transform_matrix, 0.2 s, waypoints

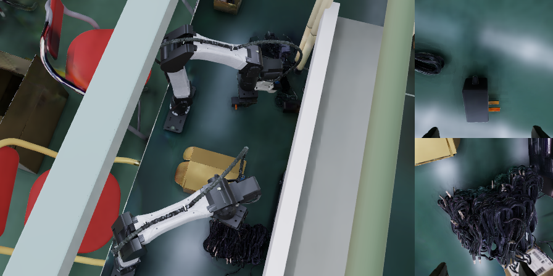R 286 -92 195, 18 -7 -98, 96 -21 19, 61. L 227 371 85, -1 -1 -100, 33 -94 0, 75. Camera 277 -299 1392, -10 34 -94, 96 28 0
right matrix: 0.217 0.959 0.180 0.286 0.976 -0.208 -0.068 -0.092 -0.028 0.190 -0.981 0.195; gripper: 0.061
left matrix: 0.943 0.332 -0.008 0.227 0.332 -0.943 -0.006 0.371 -0.010 0.003 -1.000 0.085; gripper: 0.075

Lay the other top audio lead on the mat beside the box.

right matrix: 0.210 0.960 0.186 0.295 0.972 -0.185 -0.144 -0.111 -0.104 0.211 -0.972 0.197; gripper: 0.068
left matrix: 0.943 0.332 -0.011 0.227 0.332 -0.943 -0.008 0.370 -0.013 0.004 -1.000 0.084; gripper: 0.076
